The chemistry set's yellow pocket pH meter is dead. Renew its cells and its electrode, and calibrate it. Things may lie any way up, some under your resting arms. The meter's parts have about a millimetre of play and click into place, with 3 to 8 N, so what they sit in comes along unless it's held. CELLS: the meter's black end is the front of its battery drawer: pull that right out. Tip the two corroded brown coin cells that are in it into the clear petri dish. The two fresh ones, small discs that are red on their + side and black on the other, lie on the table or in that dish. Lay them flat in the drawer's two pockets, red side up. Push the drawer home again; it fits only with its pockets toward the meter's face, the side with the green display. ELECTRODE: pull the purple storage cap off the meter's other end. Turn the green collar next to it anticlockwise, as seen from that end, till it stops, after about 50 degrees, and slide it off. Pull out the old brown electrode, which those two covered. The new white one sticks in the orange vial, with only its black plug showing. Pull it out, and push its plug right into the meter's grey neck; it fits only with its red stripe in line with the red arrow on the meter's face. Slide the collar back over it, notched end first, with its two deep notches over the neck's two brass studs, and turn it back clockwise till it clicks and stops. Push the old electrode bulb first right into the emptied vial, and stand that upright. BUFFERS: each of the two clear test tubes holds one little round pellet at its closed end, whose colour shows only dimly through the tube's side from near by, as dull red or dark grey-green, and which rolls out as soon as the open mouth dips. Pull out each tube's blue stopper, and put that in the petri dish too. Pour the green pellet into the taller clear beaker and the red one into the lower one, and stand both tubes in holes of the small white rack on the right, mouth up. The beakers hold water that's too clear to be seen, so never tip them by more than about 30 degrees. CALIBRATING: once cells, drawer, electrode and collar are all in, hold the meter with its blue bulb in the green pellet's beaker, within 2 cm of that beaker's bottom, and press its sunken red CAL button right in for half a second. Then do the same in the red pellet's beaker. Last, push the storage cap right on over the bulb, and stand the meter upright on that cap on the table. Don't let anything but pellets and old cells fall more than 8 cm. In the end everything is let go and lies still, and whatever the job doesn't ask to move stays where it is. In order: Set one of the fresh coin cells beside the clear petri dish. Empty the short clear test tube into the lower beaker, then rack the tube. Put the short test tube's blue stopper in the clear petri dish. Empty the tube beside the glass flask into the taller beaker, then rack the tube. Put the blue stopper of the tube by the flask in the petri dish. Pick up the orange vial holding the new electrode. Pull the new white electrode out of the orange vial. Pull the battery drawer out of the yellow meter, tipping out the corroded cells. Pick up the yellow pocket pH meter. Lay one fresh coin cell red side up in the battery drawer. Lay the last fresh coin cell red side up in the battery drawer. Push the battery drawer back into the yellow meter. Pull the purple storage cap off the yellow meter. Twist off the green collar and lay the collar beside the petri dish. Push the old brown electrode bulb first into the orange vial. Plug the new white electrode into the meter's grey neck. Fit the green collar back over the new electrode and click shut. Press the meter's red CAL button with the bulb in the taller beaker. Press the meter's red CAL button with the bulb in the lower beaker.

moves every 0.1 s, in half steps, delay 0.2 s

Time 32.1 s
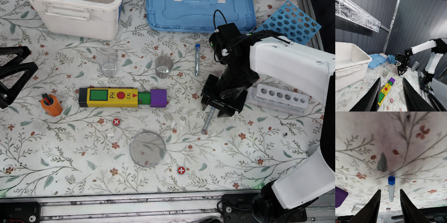C569 R550671312490598486591504459039 L456608311584491554549468419043

R501516489494500499500
R499508493
hold
hold
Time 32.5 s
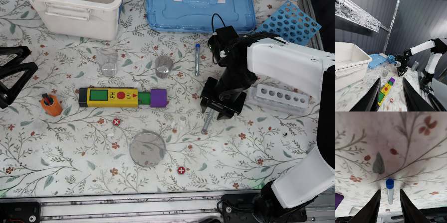C569 R550673311490598483591502459039 L456608311584491554549468419043

hold
R500500500500500500462
R500500500500500500462
R500500500500500500485
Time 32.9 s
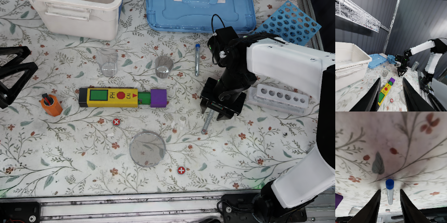C569 R550673311490598483591502459027 L456608311584491554549468419043

R503500499499500497489
R503500499499500497489
R503500499501500498489
R503474499 L524510496485508499500
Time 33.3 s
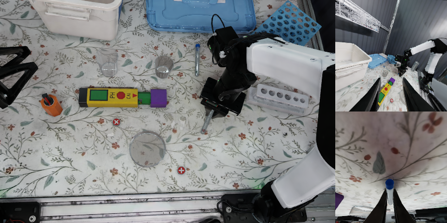C569 R550673311489598483591503458012 L456608311584491554549468419043

R501450498 L547518495470514498500
R495440493507488495490 L565524494457520501500
R487434491519478489490 L568536498447520503500
R487440485528468485490 L563548504441518506500
R495450484531466482490 L561554503439518510500
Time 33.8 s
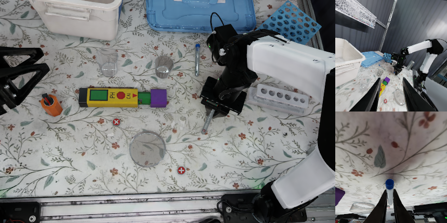C569 R549669310491598483592501461012 L463607310588495547542461418043

R503462481532466480490 L560556501439520514500
R508468479531464478490 L560554496440522517500
R507468481533462478490 L558554491441524520500
R505466485536462478490 L558550486445526522500
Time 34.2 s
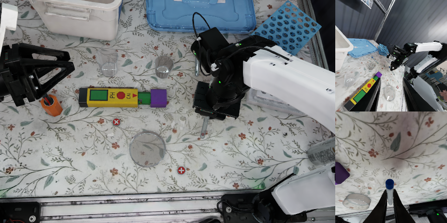C569 R545663306500600496598499479012 L473611312592509538536442427043

R505466485538462478490 L558550482446528522500
R505464485539464479490 L558550478448528523500
R507464486541464480490 L558550473449530526500
R506464487541466480490 L557548470451532527500
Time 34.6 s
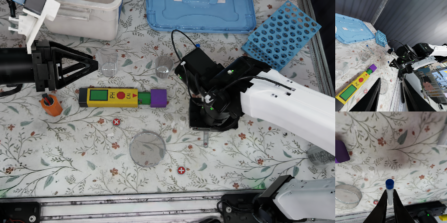C569 R543659300509599511600491499012 L482614314594525523534429438043

R505464489541466480490 L556548468451532527500
R505464489542468478490 L554548462450534529500
R507464490544470479490 L554550455452534530500
R509464491544472479490 L553548452454536531500
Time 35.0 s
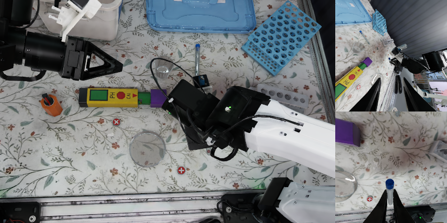C569 R542656295512595529596482520012 L492619314592539503535422449043

R510462494545474482490 L553548448453536532500
R508462497546474483490 L552548445453536532500
R505462498546474483490 L552550441452536534500
R504462502546474483490 L550550435452536534500
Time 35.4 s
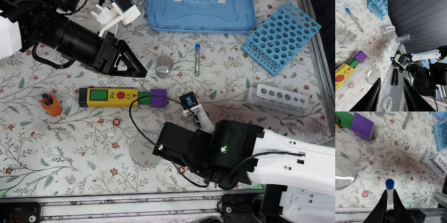C569 R540653289513587547588468535012 L503624314584550481539419456043

R503462508548474484490 L551550434453538537495
R503464513548472484490 L550550431453538537495
R501466516549472482490 L540550424461528530500
R495464520549472482490 L526548417466518523500
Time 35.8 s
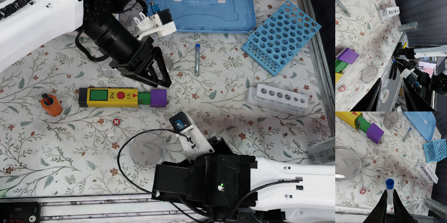C569 R539650286510577563578455544012 L516630311572557460543419461040

R491466527549470482490 L504532428471510517500
R488466532550470485490 L495520451476504513500
R484468541551468483490 L490514466479502510500
R475468546550466485490 L489514468479500510500
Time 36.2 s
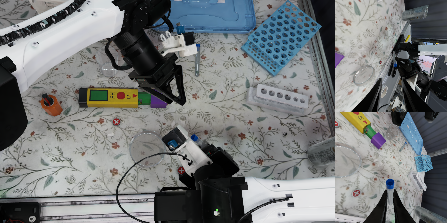C569 R538648286505564577565440546012 L522635304563559449545419463039

R470466547546468487490 L488514470479500510500
R469464545540474491490 L488514470479500510500
R468462542536480495490 L491508473483502507500
R472464533530486499490 L495504478487502505500
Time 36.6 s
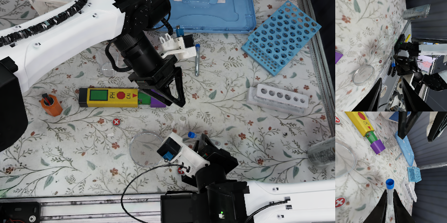C569 R537649290497550586549426545012 L522637303562559448547419464039

R476466530527490500490 L499502484490502502500
R479464530526492502490 L502502487493502501500
R483466530525494504490 L504502493
R485466530523494503490
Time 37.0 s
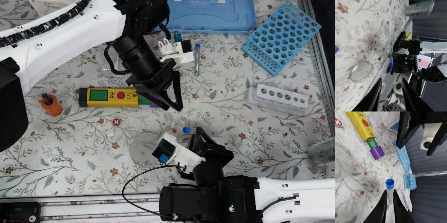C569 R535648294491544590541419543012 L520637301560558445549419468039

R487466527522496504490
R488464521519500507490
R490464515515504510490
R493464514513506511490
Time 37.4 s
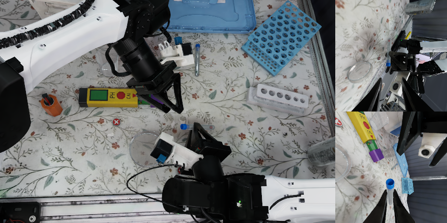C569 R533649296487539591535416541012 L521638300559557444549419470039

R497468514513508511490
R500468513513508511490
R499472511510508512490
R499480506507504508490
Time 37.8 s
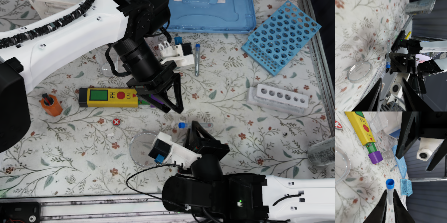C569 R532647297486537592535415539012 L521638300560557444549419470039

R500488504504502506490
R499494502
hold
R500504500
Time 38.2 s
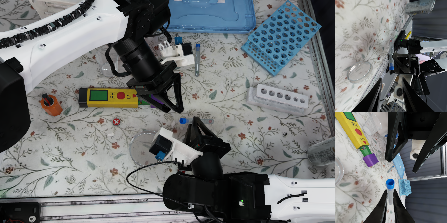C569 R532644298487532594540415535012 L521638300560557444549419470039

R501506498
R501506498
R501506498
R501506498
R501506498
R501506498
R501506498
R501504498
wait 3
L506506492500498500500
L511510487501498503500
L512514481
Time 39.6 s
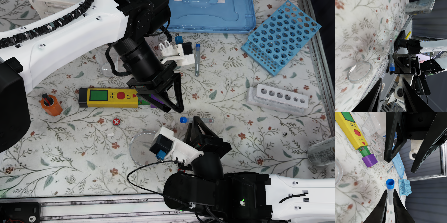C569 R532644298487532594540415535012 L521637300560557444549418469039

L506508483
L504506488501494503500
L504502491501494503500
L504500491
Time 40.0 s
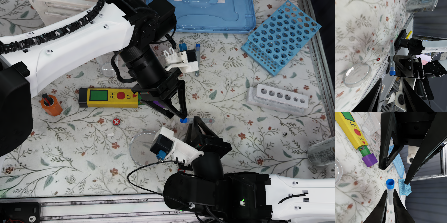C569 R533644298487532594540415535012 L523640298559557443549419469039

L504490491
L503492490
L500492491
L499488493
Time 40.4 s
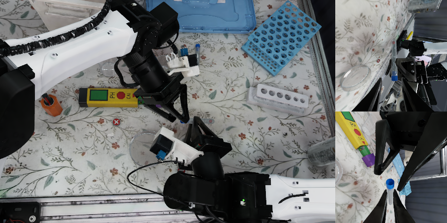C569 R533644298487532594540415535012 L525643297559557443551419471039

L496484496
L495482497
L493482496
L493482496
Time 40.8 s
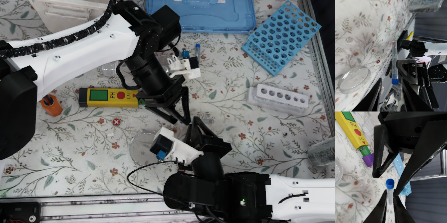C569 R533644298487533594540415535012 L525644296559557443551419471039

L495484497
L496490500
hold
L497506501
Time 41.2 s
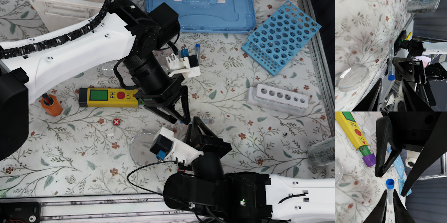C569 R533644298487533594540415535012 L525641296560557444550419470039

L499506502
hold
hold
hold
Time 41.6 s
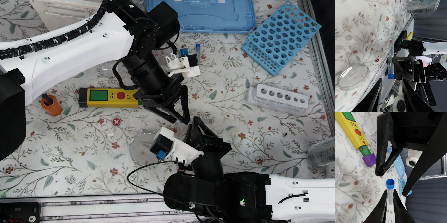C569 R533644298487533594540415535012 L525641296560558445551419470039

L503504499
L503506499
L504506497
L504506496500500500500
L503506495
L502504496
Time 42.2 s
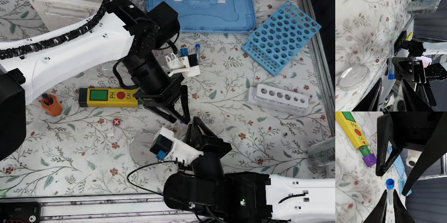C569 R533644298487533594540415535012 L525641296560558445551419470039

hold
hold
hold
L501500498501500498462
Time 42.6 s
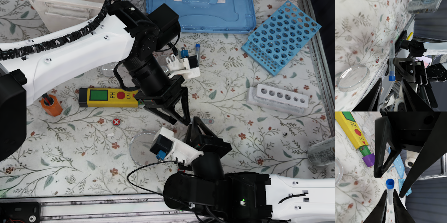C569 R532644298487533594540415535012 L525642295560558445551419470039

L501500498500500500462
L500498500500500500484
L500498500500500500489
L500498500500500500489
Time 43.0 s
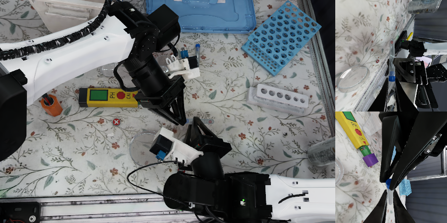C569 R532644298487533593540415535012 L525642295560558445551419470012

L500498500500500500489
R507502504500502496490 L494498499499498502490
R514506503500502491490 L487500498497498505490
R519510503500502487490 L482500496494498508490
R523514503502504483490 L479502494492498512490
R528516503501504480490 L475502492492498512490
R532520503500504478490 L471502490490498515490
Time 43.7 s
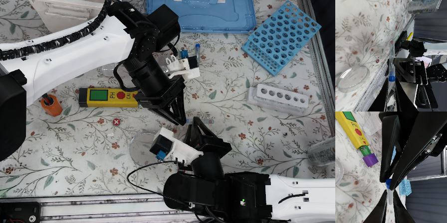C569 R532645298487533593539415535012 L525642295560558445551419470012

R536518504502504479490 L470502488488498514490
R538520503501504476490 L468502484488498516490
R540520504502504474490 L466502483487498518490
R545522504501504471490 L464502482486498520490
R547524505501506471490 L462502481484498519490
R549524504502506470490 L461500480483498521490
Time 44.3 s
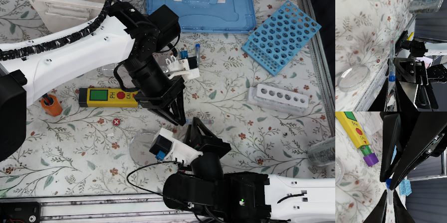C569 R532645298487533593539415536012 L525643295559559445552420470012

R549524504502506470490 L457498479484498519490
R551522505502506470490 L453496479484498519490
R551522505504506470490 L454496480484498519490
R551522505504506470490 L454496480484498519490
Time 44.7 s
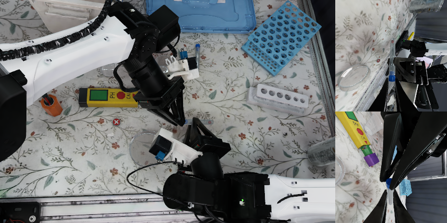C569 R532645298487534593538415537012 L524643295559559445552420470012

R550522507504508470490 L454494480484498519490
R550520507504508470490 L454494480484498519490
R550520507504508470490 L454494480484498519490
R550520507504508470490 L456494480484498519490
R550520507504508470490 L456494480484498519490
R550520507504508470490 L456494480484498519490
R532514503501504480490 L473498487489498513490
R517510502501502489490 L486502493495500506490
R515510501501502489490 L487502494496500507490
R523514503501502485490 L482504491493498510490
R530518504499504479490 L476504490491498513490
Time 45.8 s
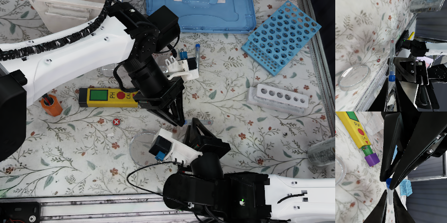C569 R532645298486535593539416537012 L524643295558560445552420470012

R537522503501504476490 L470504489487494518490
R540522504500504473490 L467504486481490524490
R545524504501504471490 L466504483477488529490
R547526503500504469490 L462504481473486531490
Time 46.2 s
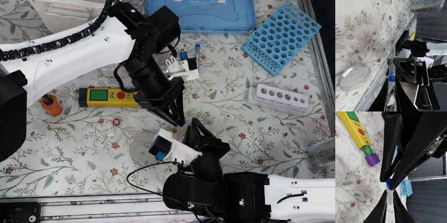C569 R532646298486535593538416537012 L524643295558560445553421470012

R551526505501506467490 L461504480478490527490
R555528505502506465490 L459504480481494524490
R557528506502506465490 L457504479491506513490
R560530505501506462490 L455504478499514506490
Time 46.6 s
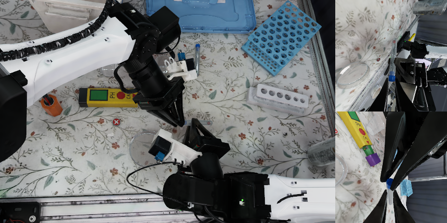C569 R532646298486535592538416538012 L524643295558560445558422475012

R560530505501506462490 L455504478500518504490
R560528505503506463490 L455502478500516504490
R559526507504508466490 L457500479493508510490
R533508505504504479490 L470500488493502510490
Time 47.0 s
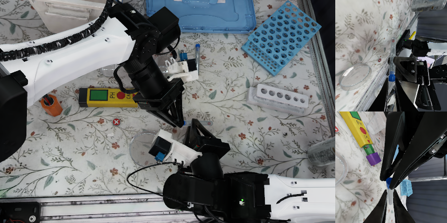C569 R534648298488537592534414539012 L523644294556561444554422469012

R518498504506504487490 L481498497490494511490
R516498504505504489490 L484498501487488513490
R512498504505502494490 L483496503489488513490
R508498502 L479494501491492509490
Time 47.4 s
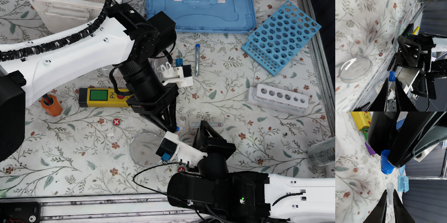C569 R538650298493538592526412539012 L520644291552562441556423469012

R505498503 L481494502495494506490
L483496503496496504490
L486498502496496504490
L486500502496496504490
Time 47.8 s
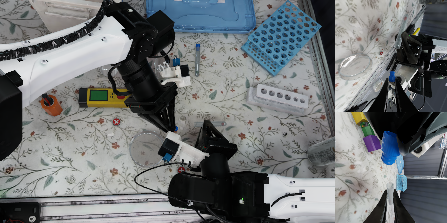C569 R540650298495537593523410537012 L519643291552562442560424473012

L486500502496496504490
L487500503496496504490
L489498504496496503490
L493500501
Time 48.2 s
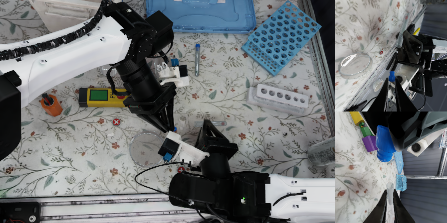C569 R540650299495536593524410536012 L518644291552562441560425474012

hold
hold
hold
hold
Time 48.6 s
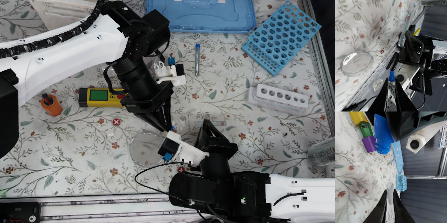C569 R540650299495536593524410536012 L517643292552562442562425476012

L493490510
L485480517
R489482477498486499490 L471478530511500510490
R478464455500472500490 L463480538522502520490
R480466459500474500490 L471490528520504519490
R479456456499472497490 L472494515523506525490
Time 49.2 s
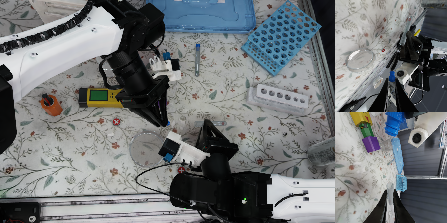C569 R539649297491536593523410537012 L514641294551564443564427476012

R479450452501468494490 L475496510525506530490
R482458460500474496490 L483496507522506524490
R484454456502472496490 L490496502525504526490
R484452452503470495490 L496502494527502531490
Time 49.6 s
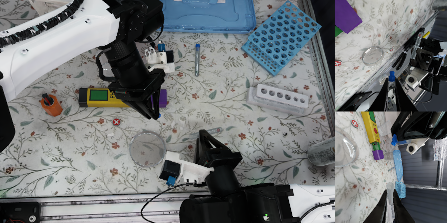C569 R535642289474536589517411541012 L510641298542575449572438469012

R475440438502460496490 L503512486530502538490
R473430437501460498490 L507518486534502539490
R486452460502474496490 L508532484536500540490
R496474480503488495490 L507544486539498539490
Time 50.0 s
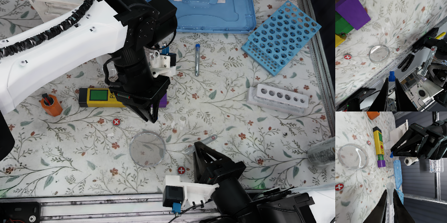C569 R530635281457536583509411544012 L509642295529586457580454461012

R504490497503498495490 L505562489539496539490
R501492498 L503580490539496539490
R499490497 L504564502530494529490
R497490496 L504568509527494522490
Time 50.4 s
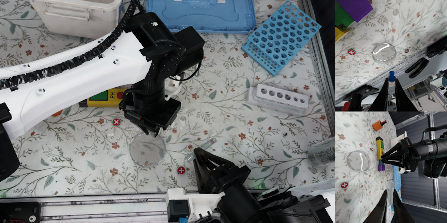C569 R530632277451536579504410544012 L509648289509595470586477454012

R497490496 L505572512522496518490
R497492496 L503578508520498519490
R498496499 L504572504516500517490
L508568506512500512490
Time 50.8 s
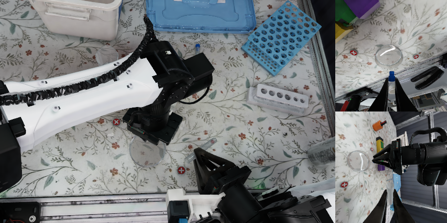C569 R530631277451537579504410544012 L508655288500598480588491454012

L507562508509500509490
L507558508506500505490
L507552508504500504490
L506550505504502506490
